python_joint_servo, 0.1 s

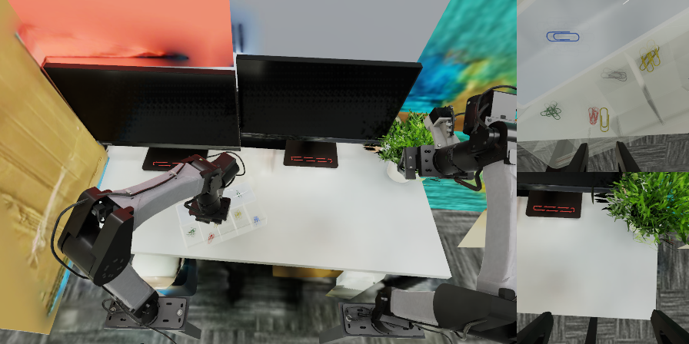R joints -13 78 100 -84 -5 -12, 284 -353 321, 47 0 -88, 1 -100 1, 92. L joints -34 95 67 -63 1 -26, 239 154 87, -2 1 -100, -12 -99 -1, 26. Camera -100 22 838, 57 1 -82, 3 -100 1
right.servo_j([-0.220, 1.354, 1.738, -1.458, -0.090, -0.208])
right.gripper.move(0.092)
left.servo_j([-0.587, 1.663, 1.178, -1.092, 0.015, -0.461])
left.gripper.move(0.026)

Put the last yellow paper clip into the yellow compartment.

left.servo_j([-0.594, 1.691, 1.141, -1.032, 0.016, -0.469])
left.gripper.move(0.027)
